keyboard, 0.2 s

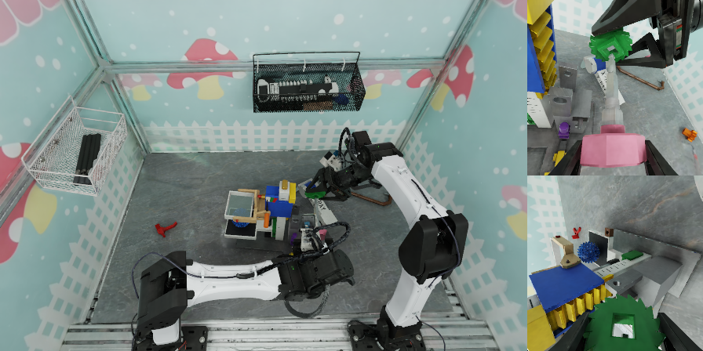R 164 668 479, -70 72 3, 72 70 3, 62. L 151 684 342, 27 42 86, 94 -31 -14, 57. Camera 892, 0 77 63, 100 0 0

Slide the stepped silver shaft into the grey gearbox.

R> a1 f1 s8 x41 L> x40
